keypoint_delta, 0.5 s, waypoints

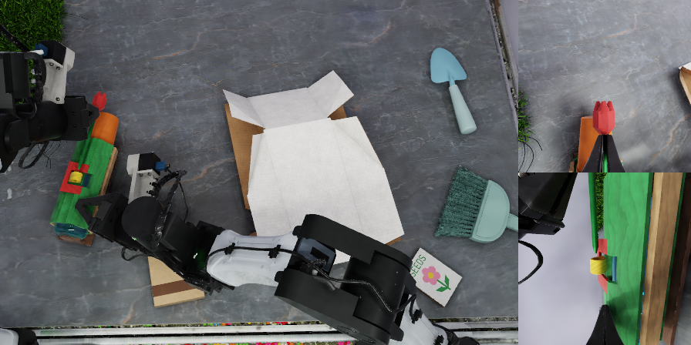R -236 769 235, -87 29 40, 29 95 -5, 0. L -239 755 391, 38 75 53, 92 -35 -17, 5. Camera 850, 5 93 36, 100 -5 0

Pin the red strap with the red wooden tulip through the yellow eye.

R500501500499498500498498500 L500503497496500502504497501
